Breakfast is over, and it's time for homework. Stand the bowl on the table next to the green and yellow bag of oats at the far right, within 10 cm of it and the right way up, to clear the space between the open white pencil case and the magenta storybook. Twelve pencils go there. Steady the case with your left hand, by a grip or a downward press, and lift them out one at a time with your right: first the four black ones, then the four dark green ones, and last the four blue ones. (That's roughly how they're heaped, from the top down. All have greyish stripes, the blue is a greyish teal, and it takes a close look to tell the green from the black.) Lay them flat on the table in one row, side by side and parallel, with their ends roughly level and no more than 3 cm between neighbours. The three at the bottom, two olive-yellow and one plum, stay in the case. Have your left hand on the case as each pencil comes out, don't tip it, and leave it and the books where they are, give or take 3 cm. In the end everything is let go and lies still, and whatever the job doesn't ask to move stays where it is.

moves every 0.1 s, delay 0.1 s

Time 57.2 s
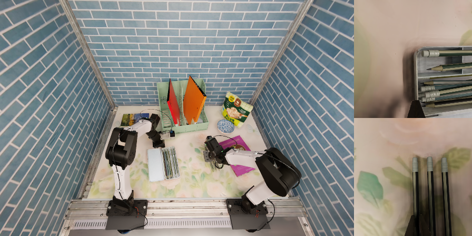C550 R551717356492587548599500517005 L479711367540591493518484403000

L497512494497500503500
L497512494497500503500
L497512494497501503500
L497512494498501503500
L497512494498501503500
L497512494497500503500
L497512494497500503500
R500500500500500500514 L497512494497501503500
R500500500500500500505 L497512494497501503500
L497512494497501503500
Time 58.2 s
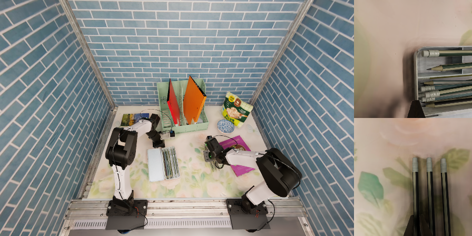C550 R551716356491587549599501517012 L479711367540591493518484403000

L497512494497500503500
L497512494497500503500
L497512494497501503500
L497512494497501503500
R498492502501500501500 L497512494497501503500
R497483504 L497512494497500503500
R497473504 L497512494497500503500
R497466504 L497512494497501503500
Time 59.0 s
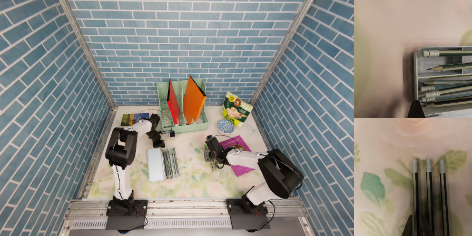C550 R550713356491586550599501517010 L479711367540591493518484403000

R484468499500500502500 L497512494497501503500
R473475492 L497512494497501503500
R471485489497500501500 L497512494497500503500
R468493488496502501500 L497512494497500503500
R468499490497504501500 L497512494497501503500
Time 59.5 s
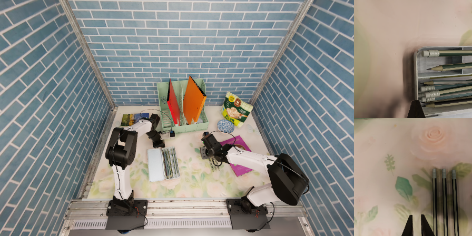C550 R540702355485585550598506520010 L479711367540591493518484403000

R466504490497504501500 L497512494497501503500
R462505489497504501500 L497512494497501503500
R461503491498505502500 L497512494497500503500
R460501493499505502500 L497512494497500503500
R460501493499505503500 L497512494497501503500
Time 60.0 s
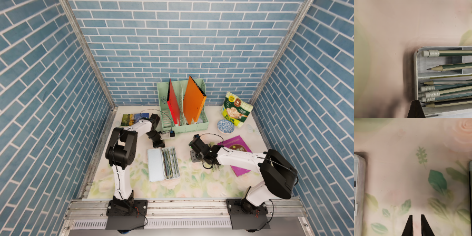C550 R524703349481586547597510521010 L479711367540591493518484403000

R460502494499505502500 L497512494497501503500
R461502494500505502500 L497512494497501503500
R460502494500505502500 L497512494497500503500
R460503493500505502500 L497512494497500503500
R460503494500505502500 L497512494497501503500
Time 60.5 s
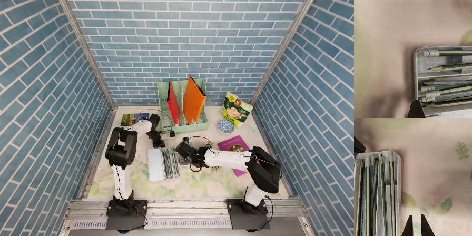C550 R506703345477585546597515520010 L479711367540591493518484403000

R459504493500505502500 L497512494498501503500
R460504493500504501500 L497512494497501503500
R463504493500504501500 L497512494497500503500
R475505496500504500500 L497512494497500503500
R481507497500504499500 L497512494497501503500
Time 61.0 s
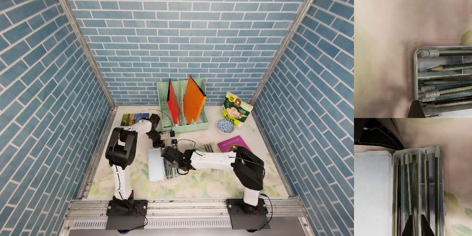C550 R489702341472584546596521519010 L479711367540591493518484403000

R484509498500504499500 L497512494497501503500
R482509498500503499500 L497512494497501503500
R484509497 L497512494497500503500
R488508499501502498500 L497512494497500503500
R492510500501502498500 L497512494497501503500
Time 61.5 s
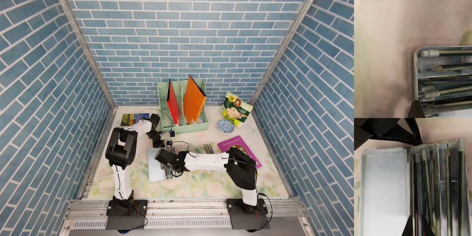C550 R483703339471584545596524518010 L479711367540591493518484403000

R495512500501502497500 L497512494497501503500
R496514501501502497500 L497512494497501503500
R494514501501502498500 L497512494497500503500
R493514501502502498500 L497512494497500503500
R493511501502502499500 L497512494497501503500
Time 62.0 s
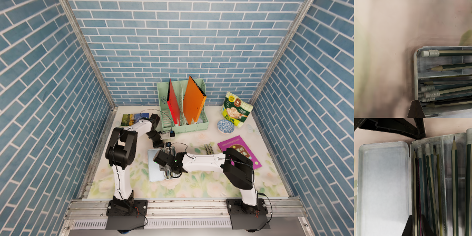C550 R482707338473585545596522517010 L479711367540591493518484403000

R493508502502502499500 L497512494497501503500
R494505503502502500500 L497512494497501503500
R495504504502502499500 L497512494497501503500
R495505504502502499500 L497512494497500503500
R496505504502502499500 L497512494497500503500
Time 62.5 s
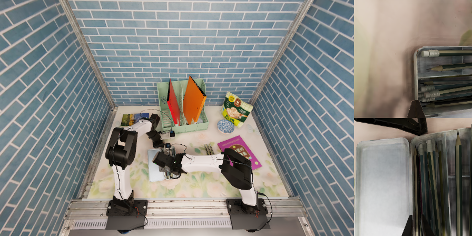C550 R481707338472585545596522517010 L479711367540591493518484403000

R498505503 L497512494497501503500
R499503501 L497512494497501503500
L497512494497501503500
L497512494497501503500
L497512494497500503500
